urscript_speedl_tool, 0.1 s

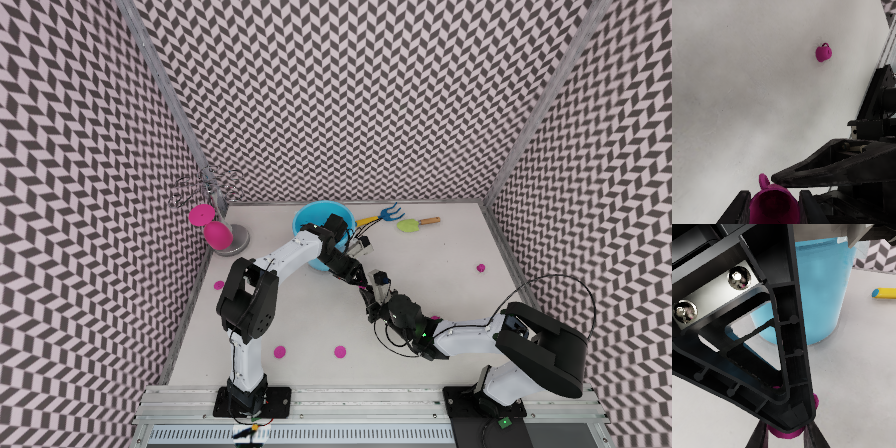R 72 767 375, -55 33 77, 83 12 54, 21. L 61 753 396, 66 72 -22, 48 -63 -61, 28. Camera 887, -2 77 64, 100 2 0

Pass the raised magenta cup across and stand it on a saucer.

speedl(in_tool([0.000, 0.000, 0.000, 0.00, 0.00, 0.00]), a=5) # right
rq_move(214) # right
speedl(in_tool([0.004, -0.002, 0.000, 0.00, 0.00, 0.00]), a=5) # left
rq_move(205) # left
